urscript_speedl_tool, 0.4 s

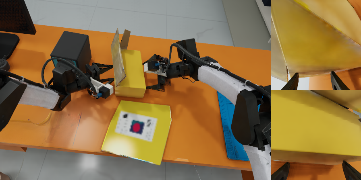R 90 647 520, -84 52 17, -7 -40 91, 92. L -51 643 520, 86 14 50, 3 95 -32, 55. Camera 705, 6 82 57, 100 -7 0

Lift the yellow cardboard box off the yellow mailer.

speedl(in_tool([-0.068, 0.008, -0.026, -0.07, -0.19, 0.08]), a=5) # right
rq_move(0) # right
speedl(in_tool([-0.061, 0.013, -0.024, 0.00, -0.18, -0.06]), a=5) # left
rq_move(104) # left
